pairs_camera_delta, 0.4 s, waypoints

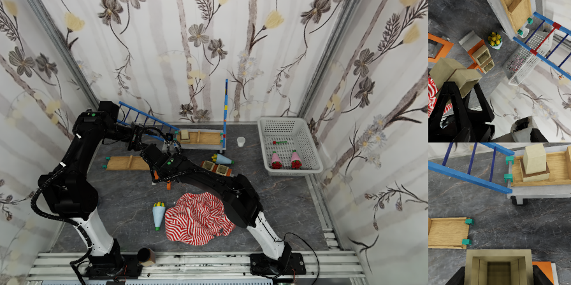R -200 66 872, -17 -17 97, 98 9 18, 49. L -254 -8 816, 79 22 58, 36 -92 -14, 52. Camera 891, 0 -63 -77

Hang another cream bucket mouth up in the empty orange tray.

R: position x=+17 y=+38 z=+33 rotation rx=-2.7 ry=+8.1 rz=-6.3 grip=-11 | L: position x=+1 y=-2 z=-7 rotation rx=+1.7 ry=+0.3 rz=+0.0 grip=+1
